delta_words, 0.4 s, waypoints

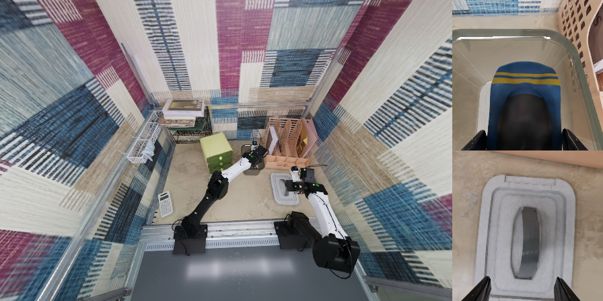R 403 803 357, 0 88 48, 100 0 0, 53. L 193 791 585, 16 69 71, 99 -10 -13, 65. Camera 925, -2 78 63, 100 2 0

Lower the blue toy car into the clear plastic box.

R right 0 close 1 L left 6 down 55 away 3 tipnear 4 ccw 3 tipleft 3 close 5
